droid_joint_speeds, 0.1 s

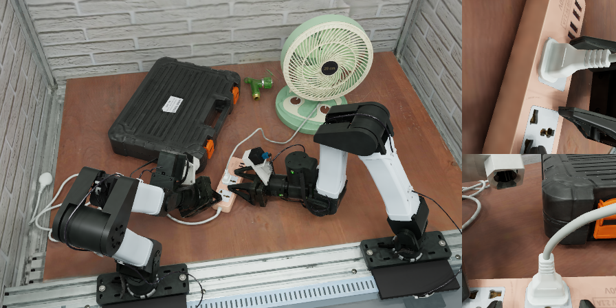R joints 54 124 28 83 -11 0, 237 60 44, 43 87 -23, 89 -45 -5, 47. L joints -25 70 12 9 31 -40, 191 115 42, 29 -71 -64, -8 -69 72, 0. Camera -449 174 993, 63 -9 -77, -14 -99 0

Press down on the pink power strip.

[-0.11, -1.43, -0.55, -1.17, -0.05, -0.14, 0.47, 0.28, -0.67, 0.61, -1.90, 0.08, 0.35, 1.00]
